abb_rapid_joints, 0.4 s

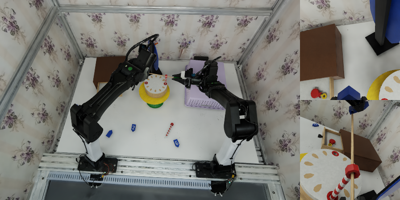R joints 8 108 71 14 -70 -48, 423 -79 225, 18 98 -13, 89 -10 45, 11. L joints -35 104 108 -54 -34 -16, 431 115 288, 75 15 -64, 0 -97 -24, 21. Camera -140 16 950, 50 3 -86, 5 -100 -1
T_ROB_R: MoveAbsJ [8.0,108.5,71.0,13.6,-69.8,-48.4], vmax, fine, tool0;
T_ROB_R: g_MoveTo 10.9;
T_ROB_L: MoveAbsJ [-34.8,104.4,107.7,-53.9,-33.8,-16.3], vmax, fine, tool0;
T_ROB_L: g_MoveTo 21.2;

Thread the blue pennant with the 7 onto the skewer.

T_ROB_R: g_MoveTo 0.0;
T_ROB_L: MoveAbsJ [-35.7,105.7,108.9,-54.0,-33.9,-17.2], vmax, fine, tool0;
T_ROB_L: g_MoveTo 14.4;
